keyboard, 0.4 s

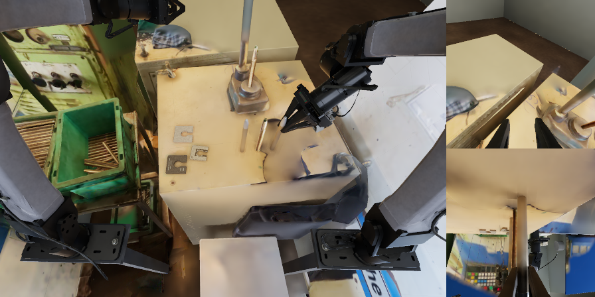R 153 437 334, -70 67 -24, 32 0 -95, 13. L -117 299 608, 67 36 65, 73 -19 -65, 30. Camera 535, 1 85 53, 100 -1 0

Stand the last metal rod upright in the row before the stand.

R> r5 x13
